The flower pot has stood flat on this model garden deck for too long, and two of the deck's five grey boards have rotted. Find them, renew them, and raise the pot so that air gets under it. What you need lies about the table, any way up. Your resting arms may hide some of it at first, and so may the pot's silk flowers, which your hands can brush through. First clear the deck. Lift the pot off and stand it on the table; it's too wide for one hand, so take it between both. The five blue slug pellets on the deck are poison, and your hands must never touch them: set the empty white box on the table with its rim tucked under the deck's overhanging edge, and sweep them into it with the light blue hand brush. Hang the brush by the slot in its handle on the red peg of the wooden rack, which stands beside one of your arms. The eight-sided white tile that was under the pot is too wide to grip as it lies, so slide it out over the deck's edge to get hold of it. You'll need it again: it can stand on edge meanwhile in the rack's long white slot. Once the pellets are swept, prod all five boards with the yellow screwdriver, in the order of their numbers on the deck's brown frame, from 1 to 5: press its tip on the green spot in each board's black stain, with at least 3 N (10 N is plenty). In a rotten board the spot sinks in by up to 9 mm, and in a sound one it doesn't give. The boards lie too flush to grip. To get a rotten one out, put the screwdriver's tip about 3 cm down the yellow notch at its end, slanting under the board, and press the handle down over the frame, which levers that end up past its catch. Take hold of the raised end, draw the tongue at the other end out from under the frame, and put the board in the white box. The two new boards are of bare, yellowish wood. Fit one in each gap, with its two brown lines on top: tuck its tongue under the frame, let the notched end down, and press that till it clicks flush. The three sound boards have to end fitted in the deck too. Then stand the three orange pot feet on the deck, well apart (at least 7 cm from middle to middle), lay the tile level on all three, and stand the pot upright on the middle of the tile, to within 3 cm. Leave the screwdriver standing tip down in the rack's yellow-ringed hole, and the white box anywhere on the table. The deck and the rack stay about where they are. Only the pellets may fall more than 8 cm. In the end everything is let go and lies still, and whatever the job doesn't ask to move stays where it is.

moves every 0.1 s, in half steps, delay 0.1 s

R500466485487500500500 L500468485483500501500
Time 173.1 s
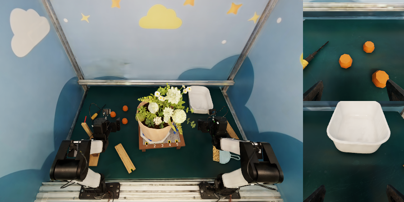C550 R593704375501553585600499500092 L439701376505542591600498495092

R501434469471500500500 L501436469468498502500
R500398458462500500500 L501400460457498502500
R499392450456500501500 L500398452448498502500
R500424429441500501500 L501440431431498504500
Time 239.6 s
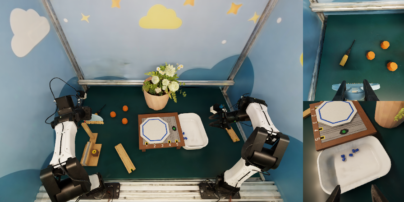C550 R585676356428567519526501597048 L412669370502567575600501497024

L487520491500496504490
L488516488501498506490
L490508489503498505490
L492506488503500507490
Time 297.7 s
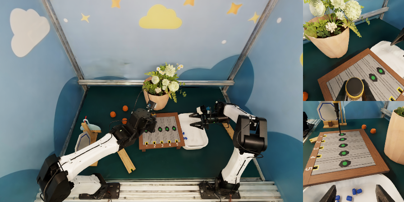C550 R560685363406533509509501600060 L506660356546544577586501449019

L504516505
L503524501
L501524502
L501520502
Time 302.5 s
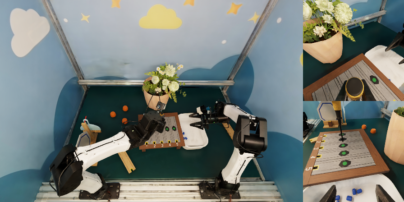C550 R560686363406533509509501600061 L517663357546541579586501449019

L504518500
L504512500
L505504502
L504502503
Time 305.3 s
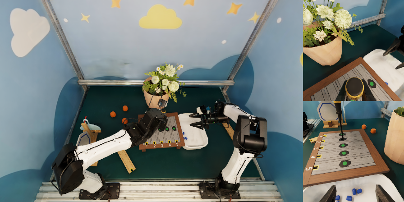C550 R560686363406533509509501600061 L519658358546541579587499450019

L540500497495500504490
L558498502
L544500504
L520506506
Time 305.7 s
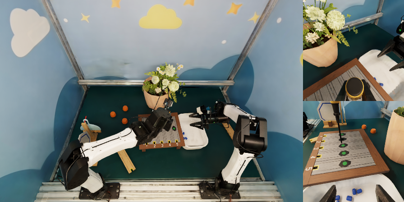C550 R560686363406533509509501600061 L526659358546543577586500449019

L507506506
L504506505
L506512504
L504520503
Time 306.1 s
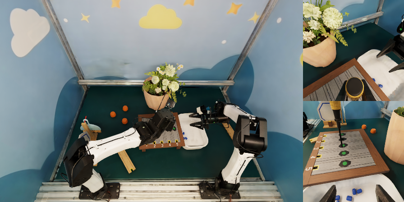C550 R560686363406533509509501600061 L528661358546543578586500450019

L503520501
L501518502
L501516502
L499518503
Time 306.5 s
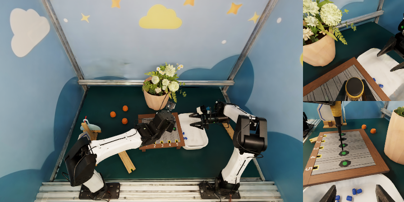C550 R560686363406533509509501600061 L529664358545543578586500450019

L498516501
L498512501
L499504503
hold
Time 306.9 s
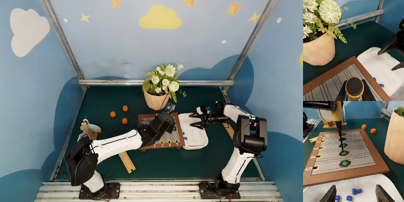C550 R560686363406533509509501600061 L529666358546543578586500450019

hold
hold
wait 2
L498508501501502502490
L497512499502502504490
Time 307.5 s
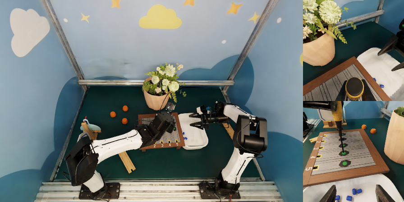C550 R560686363406533509509501600061 L529666358546542578586500450019

L497516499499502507490
L496518497497502508490
L489546490491504518490
L481574482484504527490
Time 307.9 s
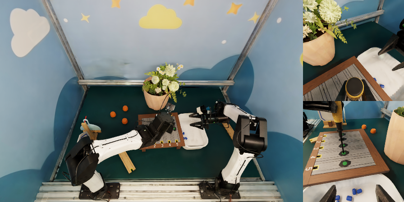C550 R560686363406533509509501600061 L529667358546542578586500450019

L474604477477506535490
L466630470470506545490
L466620470473506541490
L469610471474506539490
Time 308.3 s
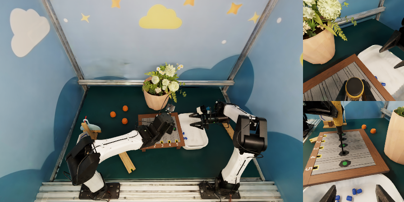C550 R560686363406533509509501600061 L528669358545544578587501450019

L477576480482506528490
L485544487489504518490
L493514494496502511490
L501482502504502500490
L501444502
L501406502
L501402502
L497418499
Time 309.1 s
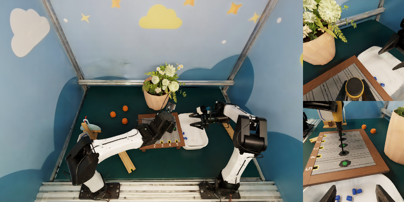C550 R560686363406533509509501600061 L529663359545543578586500450019

L518466496
L540488497499502507490
L560488501
L548494500
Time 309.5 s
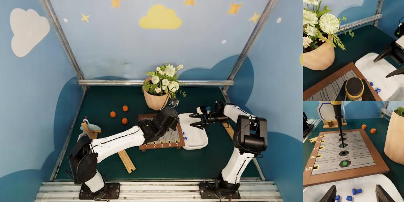C550 R560686363406533509509501600061 L534658359546542578586501449019

L524508500
L507512501
L505512502
L507516501
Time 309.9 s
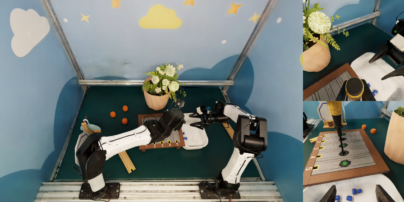C550 R560686363406533509509501600061 L538660359545544578586502449019

L506520499
L505518497
L505514497
L504512498
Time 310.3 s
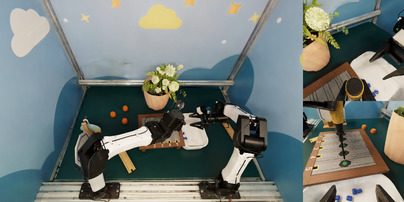C550 R560686363406533509509501600061 L539664360545544578586502449019

L504514498
L504514498
L504510498
L504504498
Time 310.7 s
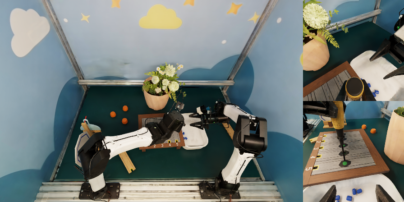C550 R560686363406533509509501600061 L539666360545543578586502449019

hold
hold
hold
hold
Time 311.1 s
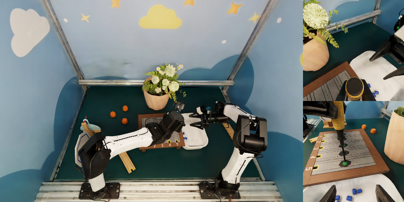C550 R560686363406533509509501600061 L539666359545543578586502449019

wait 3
L498504501
L500508500499498498490
L497514499498500501490
L496518497495500504490
L489546490489502514490
L482576484482502524490
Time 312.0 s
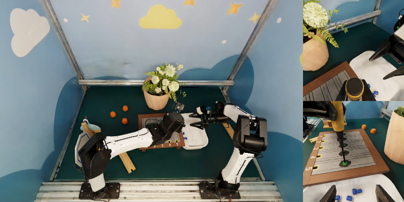C550 R560686363406533509509501600061 L540666359545542578586501449019

L483576483482502524490
L476604476478504533490
L469632471471506542490
L469632471471506542490
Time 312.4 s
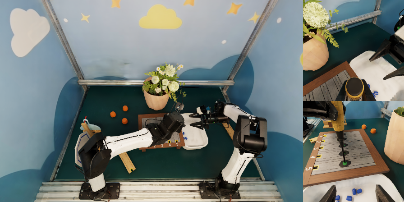C550 R560686363406533509509501600061 L539667359545542579587501450019

L469630471471506542490
L469628472470506540490
L477594480479504530490
L485562487485504520490
L493528494493502510490
L500498500498502501490
L500460500
L502422499
L502418499
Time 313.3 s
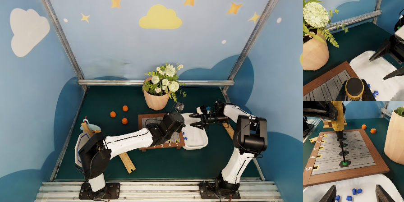C550 R560686363406533509509501600061 L539665359545543579587502450019

L499430498
L493470494
L490488493
L494482496
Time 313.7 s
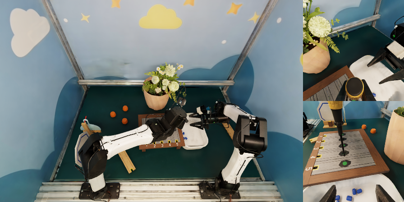C550 R560686363406533509509501600061 L540658360545543579587502450019

L496476497
L496474497
L499472498
L499476498
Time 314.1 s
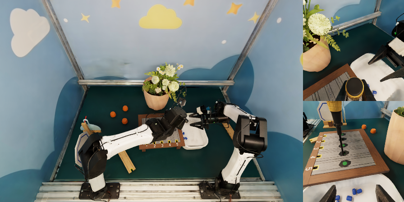C550 R560686363406533509509501600061 L540659359544545578586503450019

L499480498
L496486497
L499488498
L499490498
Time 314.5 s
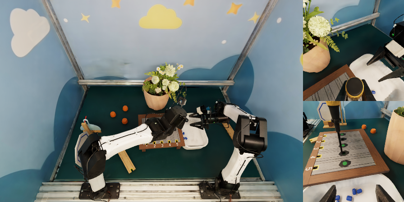C550 R560686363406533509509501600061 L540657359545544578586502449019

L500494500
hold
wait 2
L497500488503514501490
L493502477503530501490
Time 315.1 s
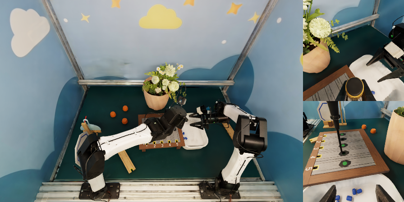C550 R560686363406533509509501600061 L540656359545544578586501449019

L493504466505544502490
L492510464506550504490
L499514465507552506490
L503520459505556506490
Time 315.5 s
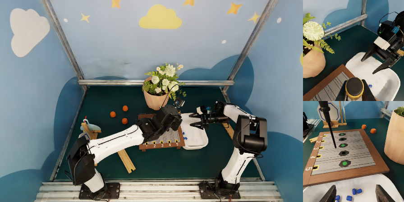C550 R560686363406533509509501600061 L537654355557542570577501436019

L504522456505558506490
L503522454507558506490
L502520453506558504490
L503520450506560504490
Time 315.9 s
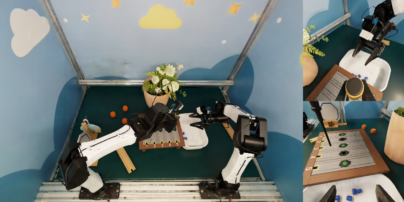C550 R560686363406533509509501600061 L536654349573543553557505418019

L502520448506560504490
L500522447505560506490
L496528444503562507490
L493532442502562508490
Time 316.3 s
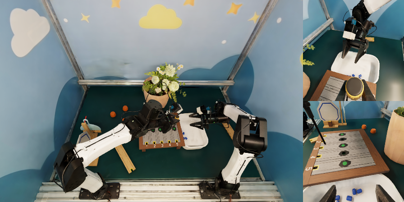C550 R560686363406533509509501600061 L535652345584541537537508407019

L493530442502562508490
L492526440503562507490
L492520440503562505490
L493520443503562505490
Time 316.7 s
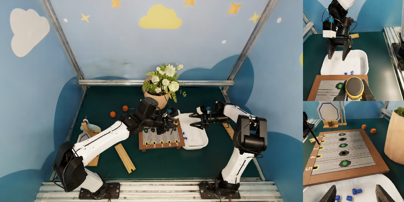C550 R560686363406533509509501600061 L533654338590543512508511401019

L494530450501558506490
L493546452497554508490
L494556463493540508490
L495556476492526506490
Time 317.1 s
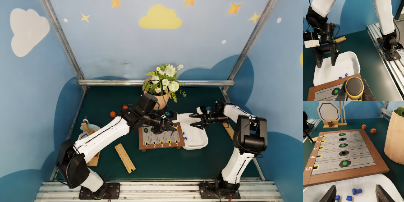C550 R560686363406533509509501600061 L533653332590544492483516403019

L498550486491516504490
L498548490491512504490
L499556494489510505490
L499562494489508505490
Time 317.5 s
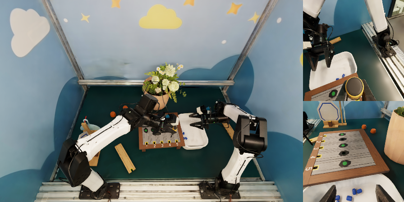C550 R560686363406533509509501600061 L532655331589544487477518404019

L497564495487506506490
L498554496489506505490
L501544497491506504490
L501540497490506502490
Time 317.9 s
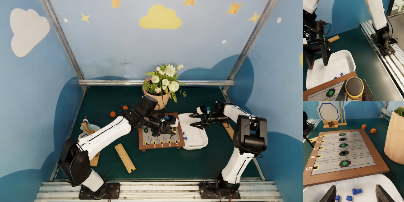C550 R560686363406533509509501600061 L532658330588545486476517404019

L503540496490506502490
L503540496490506502490
L501536497491504504490
L499522498495502503490
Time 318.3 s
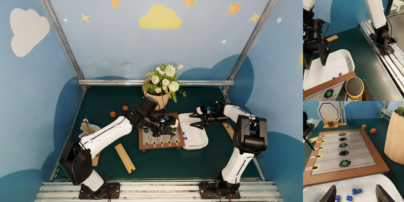C550 R560686363406533509509501600061 L532661330588545483474514404019

L499504498
hold
hold
hold
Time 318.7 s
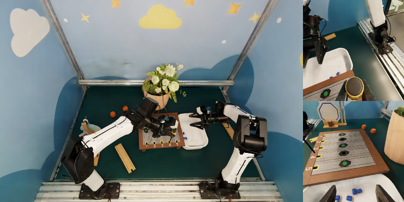C550 R560686363406533509509501600061 L532663330587545482474512404019

hold
L501506502
L500514504499500503490
L501520506500498504490
L502522508
L502520508
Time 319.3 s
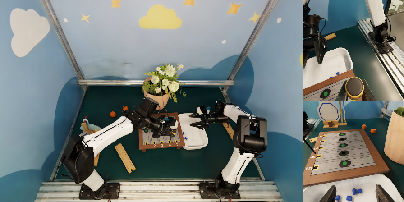C550 R560686363406533509509501600061 L532663330587545482473512404019

L502520508
L502518508
L502522508
L500524509
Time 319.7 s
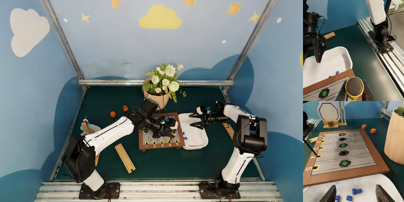C550 R560686363406533509509501600061 L532666330587546481473512404019

L500528509
L502520508
L502514508
L502508508
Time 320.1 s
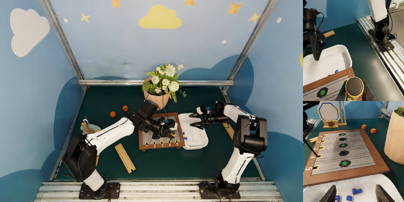C550 R560686363406533509509501600061 L532668331587546481473511404019

L501506506
L501508506
L501508506
L501508506
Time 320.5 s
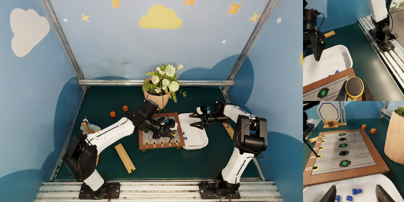C550 R560686363406533509509501600061 L532668331587546481473512404019

L500506504
L500502504
hold
hold
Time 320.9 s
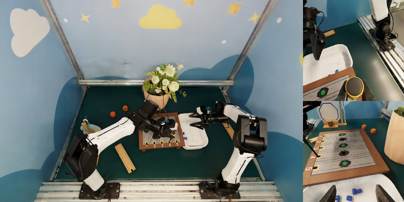C550 R560686363406533509509501600061 L532669331587546482474511404019

hold
hold
hold
hold
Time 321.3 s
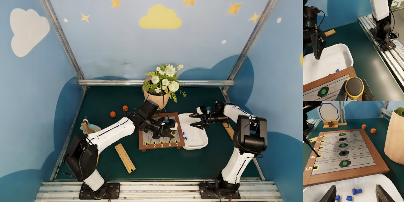C550 R560686363406533509509501600061 L532669332587547482474512404019

L500502500
L501508502
L501516488512500503490
L502522475526502503490
L502526462537502505490
L503512454546502503490
R489500494491512491500 L501506460549500501490
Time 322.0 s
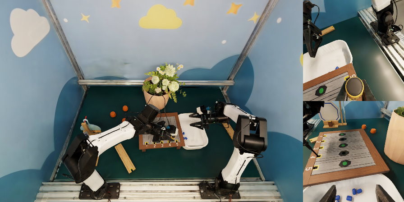C550 R560686363406533509509501600061 L533675329585551487473521406019

R478500490483524483500 L502508462549500501490
R469496486480534476500 L503512463552500502490
R466486498483538473500 L503516463553500504490
R471490509480544472500 L503518463553502504490
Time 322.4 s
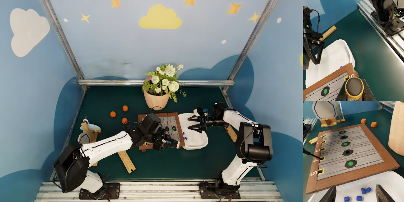C550 R557686358410541513518509598061 L533678322584554499471544415019

R477498513476548472500 L501520464553502504490
R479502512475550470500 L500524467552502507490
R480500509475550470500 L501526469553504509490
R480498509478550471500 L500528471551504509490
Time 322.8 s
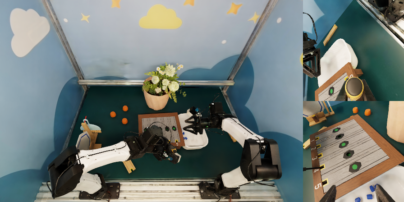C550 R551686355420556522537518591061 L534682317582556512467564431019

R481500507478552471500 L500530471551504509490
R482500504478554471500 L497530475551506514490
R486500502479554470500 L496532478548508517490
R487496501479554470500 L498532481544508524490
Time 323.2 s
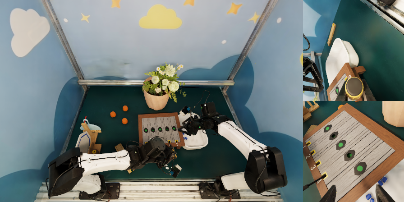C550 R545687353434571526556523579061 L534687312579556524460577451019

R487486506481554469500 L498534486541508527490
R486478509484554470500 L498530490536510534490
R486480507484554470500 L496528495528510542490
R486492504481554469500 L496524495524510546490
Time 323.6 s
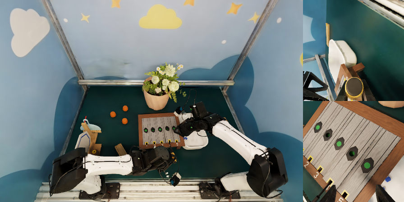C550 R540687349452583528574522564061 L534692309572561532446579470019

R488498499478554468500 L494524496523508549490
R488496499479554470500 L489524494522508552490
R488492497481554469500 L487524495523510553490
R487492495481554469500 L487516495516506539490
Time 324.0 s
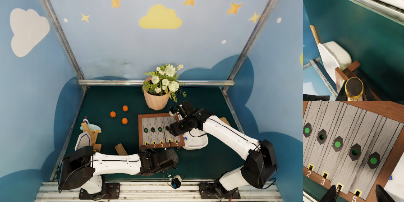C550 R535687347471593524588517544061 L535696309558573536428567481019

R487494491481552469500 L485510496509504524490
R488496488481550469500 L485502496504502514490
R491498486484546470500 L489500496502500508490
R500498491492536477500 L491500495501498506490
